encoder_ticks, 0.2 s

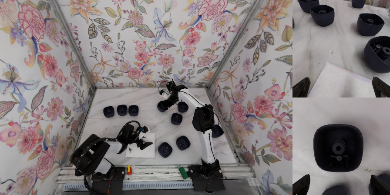R joints 21 133 120 -64 -5 -20, 465 -112 88, 17 17 -97, 65 -76 -2, 95. L joints -33 84 15 35 36 16, 210 53 67, 26 -85 -45, -94 -33 7, 96. Camera -126 75 910, 64 -1 -77, -2 -100 0
2282,3565,3412,1316,1988,1818,95,1677,3005,2215,2451,2453,2228,96

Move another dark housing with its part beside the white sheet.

2282,3565,3412,1316,1988,1818,96,1651,3029,2192,2615,2352,2162,97
